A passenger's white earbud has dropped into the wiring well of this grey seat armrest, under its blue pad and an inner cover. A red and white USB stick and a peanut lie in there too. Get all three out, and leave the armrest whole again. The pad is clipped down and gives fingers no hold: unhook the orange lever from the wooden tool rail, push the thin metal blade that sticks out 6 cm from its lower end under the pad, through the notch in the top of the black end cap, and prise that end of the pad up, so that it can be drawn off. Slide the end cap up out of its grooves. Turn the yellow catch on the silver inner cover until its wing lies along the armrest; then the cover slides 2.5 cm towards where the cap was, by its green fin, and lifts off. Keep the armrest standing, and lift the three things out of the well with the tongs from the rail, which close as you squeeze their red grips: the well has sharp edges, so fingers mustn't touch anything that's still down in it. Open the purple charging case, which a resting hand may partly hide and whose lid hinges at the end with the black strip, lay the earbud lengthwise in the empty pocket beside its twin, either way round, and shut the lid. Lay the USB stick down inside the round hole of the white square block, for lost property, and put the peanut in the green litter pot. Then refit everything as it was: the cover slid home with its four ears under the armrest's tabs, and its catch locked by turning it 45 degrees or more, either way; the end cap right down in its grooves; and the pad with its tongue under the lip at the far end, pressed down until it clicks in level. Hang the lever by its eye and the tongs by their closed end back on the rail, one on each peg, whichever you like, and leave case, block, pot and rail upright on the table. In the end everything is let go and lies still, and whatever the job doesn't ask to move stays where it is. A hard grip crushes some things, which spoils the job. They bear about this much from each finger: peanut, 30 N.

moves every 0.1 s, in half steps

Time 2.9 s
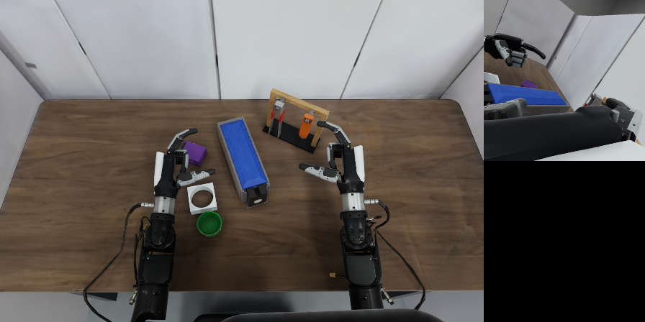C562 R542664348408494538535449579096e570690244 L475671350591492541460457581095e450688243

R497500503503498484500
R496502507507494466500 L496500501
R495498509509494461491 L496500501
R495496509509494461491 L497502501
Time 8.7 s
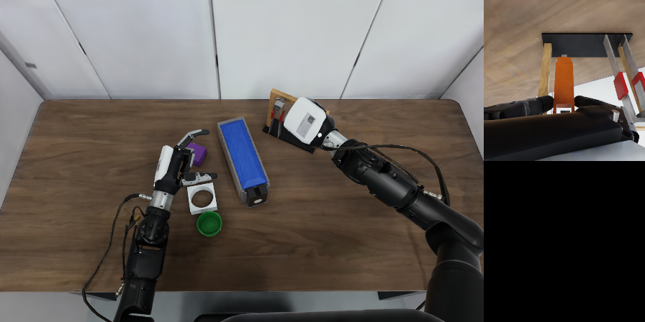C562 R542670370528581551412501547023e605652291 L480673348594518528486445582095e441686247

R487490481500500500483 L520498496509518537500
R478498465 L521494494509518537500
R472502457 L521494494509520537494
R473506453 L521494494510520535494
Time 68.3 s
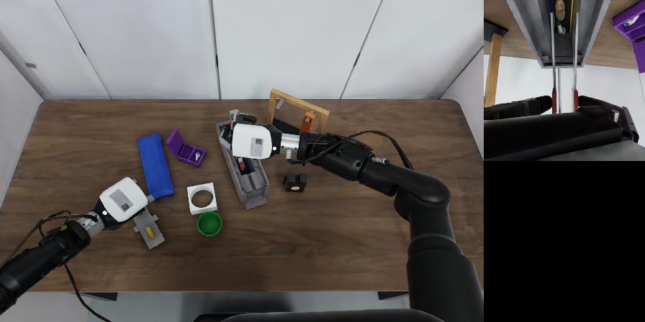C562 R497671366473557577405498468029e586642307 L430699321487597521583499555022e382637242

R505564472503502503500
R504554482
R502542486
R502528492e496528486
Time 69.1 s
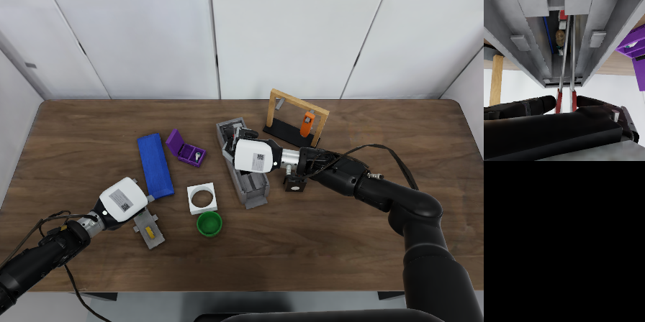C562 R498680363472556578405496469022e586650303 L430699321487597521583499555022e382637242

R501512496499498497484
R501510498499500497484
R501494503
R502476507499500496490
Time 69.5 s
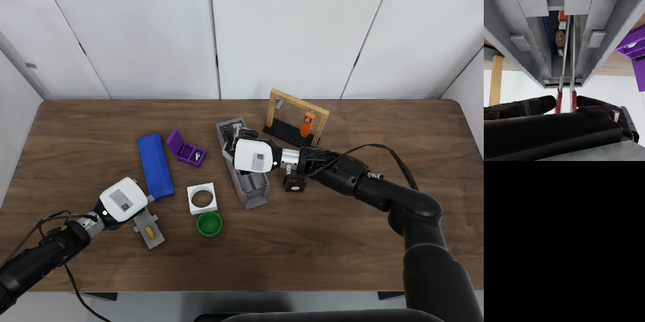C562 R497680363473557578405497469022e586649303 L430699321487597521583499555022e382637242

R500462513498500493490
R496450518497500495490
R489450526489498494490
R486458531481498494490
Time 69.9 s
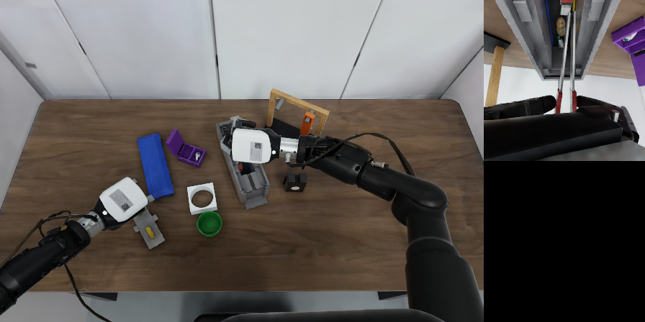C562 R497674366475564573405499468022e585643307 L430699321487597521583499555022e382637242

R487458540479500493490
R485458539479500493490
R489468526489498496490
R494480513
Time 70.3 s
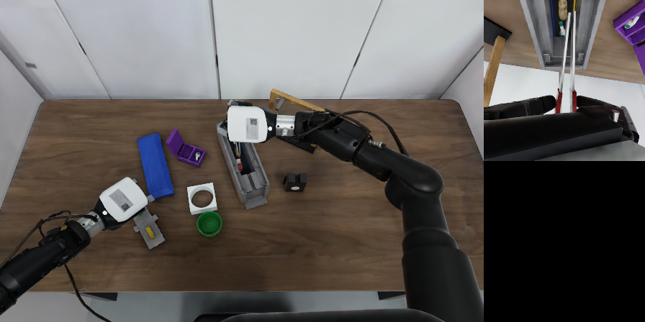C562 R495668372478572565405500468022e581635311 L430699321487597521583499555022e382637242

R497492503
hold
hold
hold
R501500498500500500519
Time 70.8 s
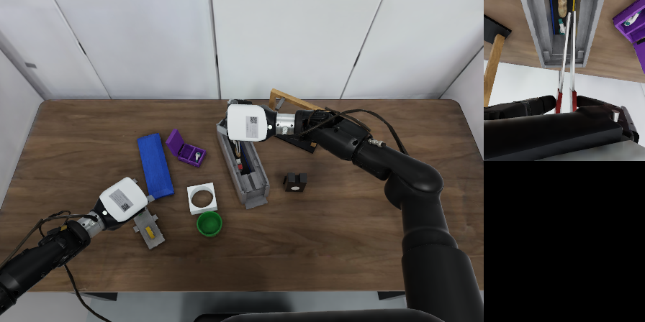C562 R495668372478572565405499468022e580635311 L430699321487597521583499555022e382637242

R500500500500500500519
R500500500500500500511
hold
hold
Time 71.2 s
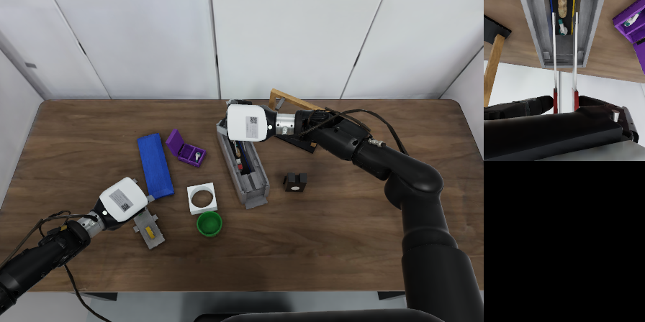C562 R495668372478572565405499468028e580635311 L430699321487597521583499555022e382637242

hold
R502500501499502502500
R504500499498504506500
R503500499499504504500
hold
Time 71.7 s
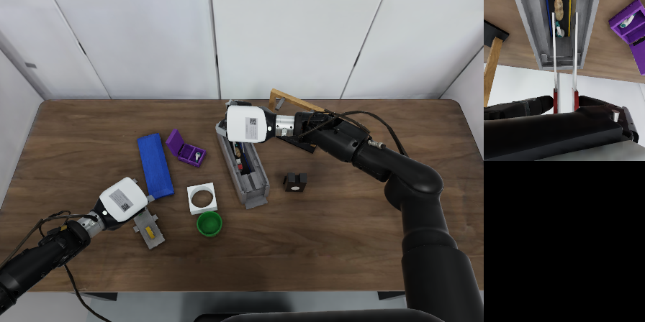C562 R495668371477573564405498469028e581636311 L430699321487597521583499555022e382637242

R503498503
R503498503
R503498503
hold
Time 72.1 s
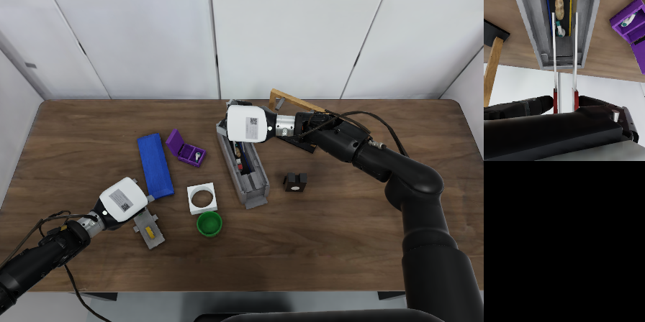C562 R495668371477573565405497469029e581637311 L430699321487597521583499555022e382637242

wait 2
R506510489512500502500
R510522476522500503500
R512534464524498504500
R511540459522496503500
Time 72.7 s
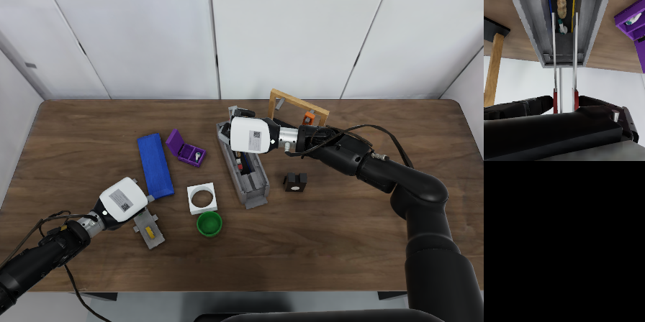C562 R496670368475561575405499469029e585641308 L430699321487597521583499555022e382637242

R500538466514498502500
R490538472508498502500
R489532482
R491524489
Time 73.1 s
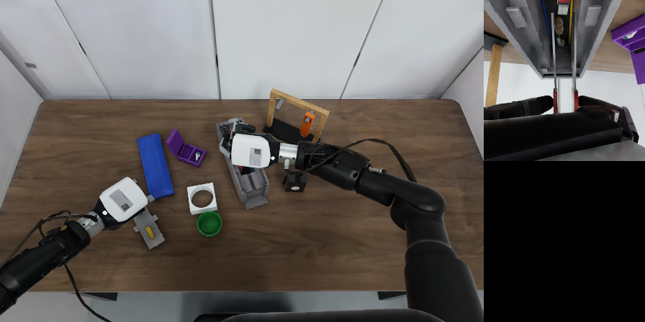C562 R496676364474557578405499469029e586647305 L430699321487597521583499555022e382637242

R498520493
R500518494
R503516497
R509516499
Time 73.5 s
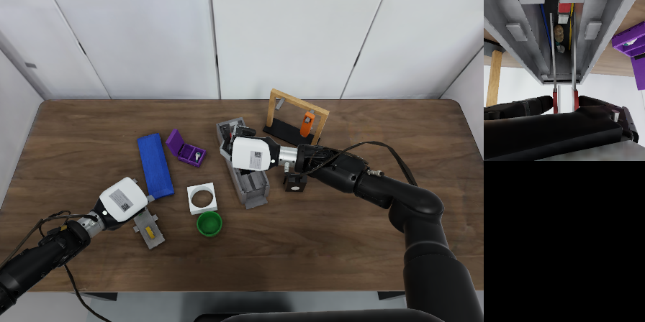C562 R497678363474557578405499469029e586648304 L430699321487597521583499555022e382637242

R504512499
R501512496
R499510496
R497510495
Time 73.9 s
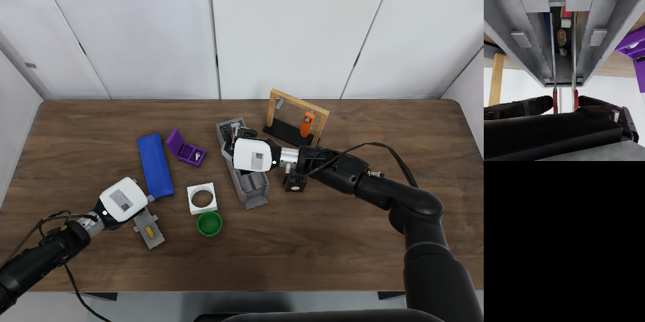C562 R497680363474556578405499469029e586649303 L430699321487597521583499555022e382637242

R497508497501498498468
R497508495501496498468
R497506495501498498483
R499506497501498498484
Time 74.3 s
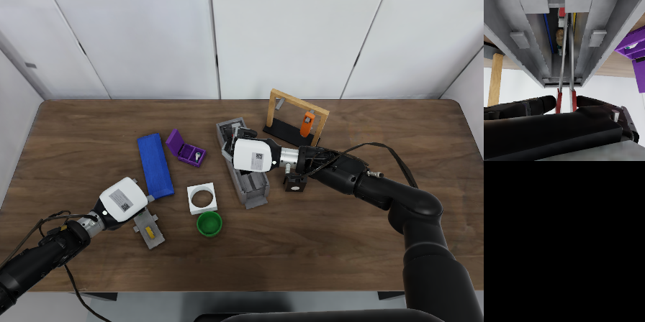C562 R497680363473556578405499469022e586649303 L430699321487597521583499555022e382637242

R499508497501498498484
R501490503499498496490
R504472508
R502458513497500495490e507476511
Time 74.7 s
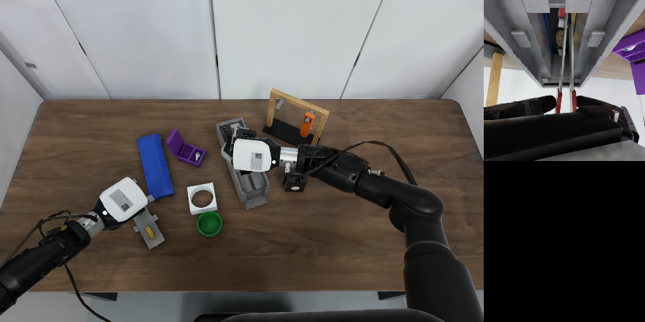C562 R497679363474558577405501467022e586647304 L430699321487597521583499555022e382637242

R500446521497500495490e503470516
R490446530491500495490
R484450537482498496490
R484454543479500493490
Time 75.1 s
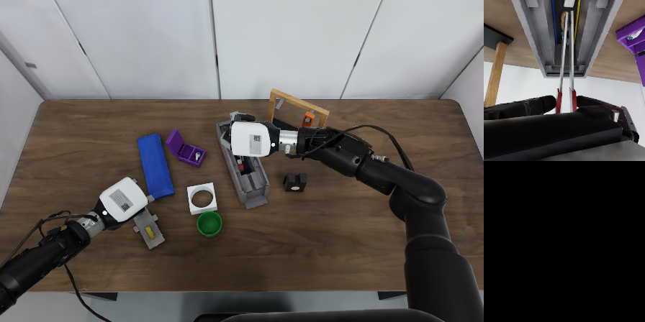C562 R497673368477567570405502467022e584641308 L430699321487597521583499555022e382637242

R482454543477500493490
R486462529489500496490
R493472517e487468515
R496486505e498480508
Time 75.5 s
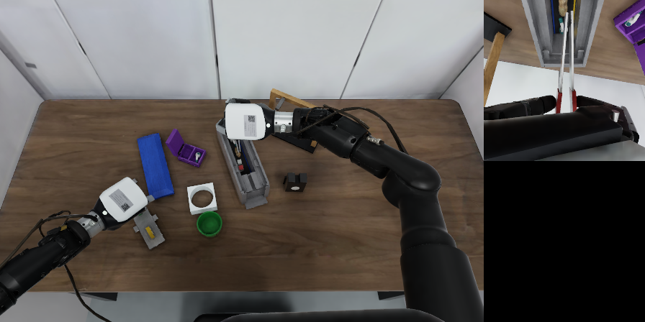C562 R494668372479573565406502467022e579634312 L430699321487597521583499555022e382637242

R499496502
R499490504
R497488503
R497490501
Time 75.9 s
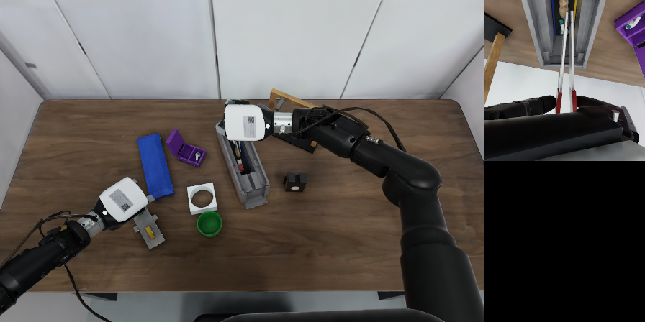C562 R494668372479573565406502467022e579634312 L430699321487597521583499555022e382637242

R499494502
hold
hold
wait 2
R500500500500500500519
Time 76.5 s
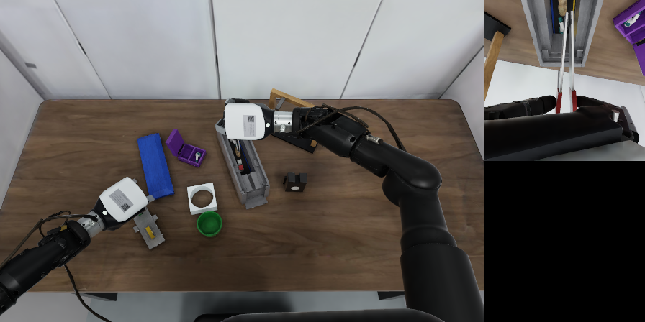C562 R494667372478573565406502467022e579633312 L430699321487597521583499555022e382637242

R500500500500500500519
R500500500500500500511
hold
hold
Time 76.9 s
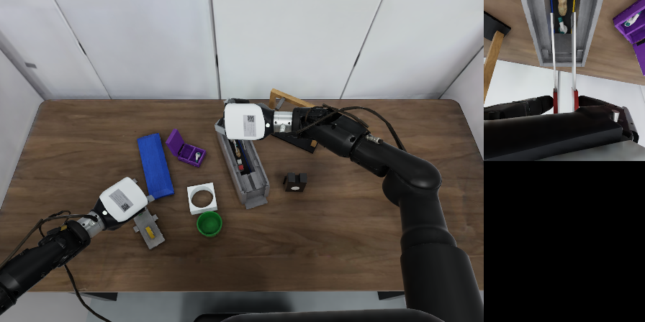C562 R494667372478573565406502467029e579633312 L430699321487597521583499555022e382637242

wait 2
R504500499499502504500
R506500500498504506500
R506502500
R503506497
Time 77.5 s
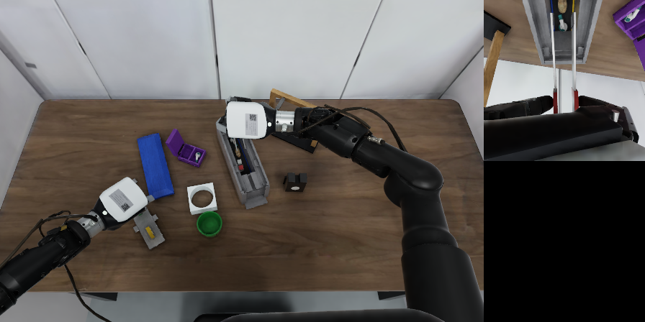C562 R495666373478572565405499468029e580634312 L430699321487597521583499555022e382637242

R501506498
R501504498
R501504498
hold
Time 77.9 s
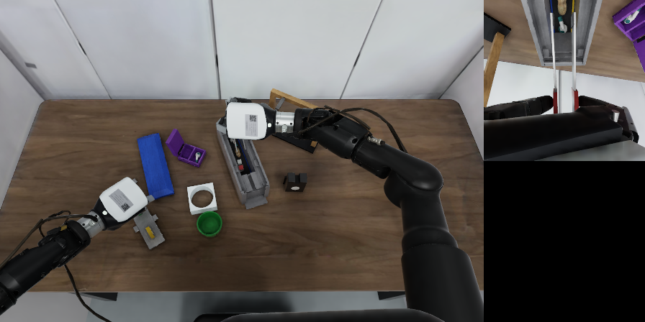C562 R495667372478573565405499468029e580634312 L430699321487597521583499555022e382637242

hold
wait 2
R505512485511500504500
R510524470521500507500
R512538456523498507500
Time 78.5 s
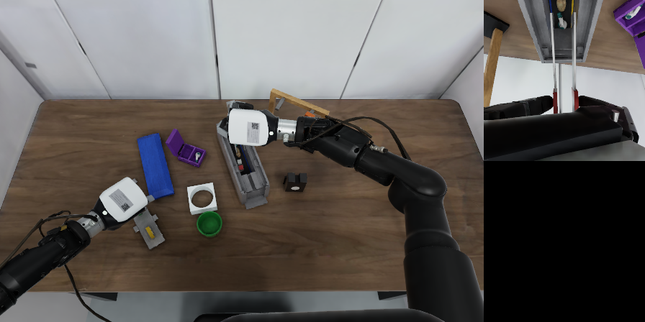C562 R496668370475564572405499469029e583638309 L430699321487597521583499555022e382637242

R514544452523498507500
R507550460515498505500
R500558468
R498548480
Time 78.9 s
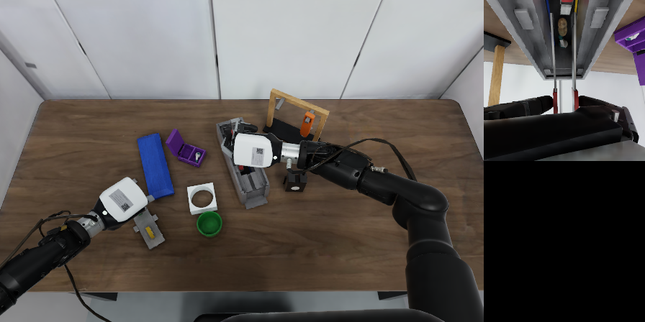C562 R497677364474557578405499469029e587646305 L430699321487597521583499555022e382637242

R497534489
R500520494
R499514496
R499508497502498501468
